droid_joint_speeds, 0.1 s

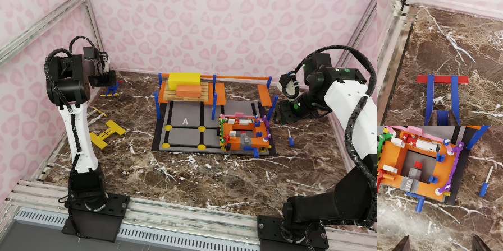R joints 5 70 72 -67 -8 -16, 271 -259 222, 39 17 -91, 39 -92 -1, 60. L joints 20 121 90 -14 13 4, 539 456 83, 67 2 -74, 14 -99 10, 11. Camera -278 -32 746, 67 10 -74, 15 -99 0

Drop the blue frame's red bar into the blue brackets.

[0.31, 0.12, 0.13, 0.00, -0.02, -0.05, 0.36, -0.08, -0.19, -0.05, -0.17, 0.03, -0.19, 1.00]
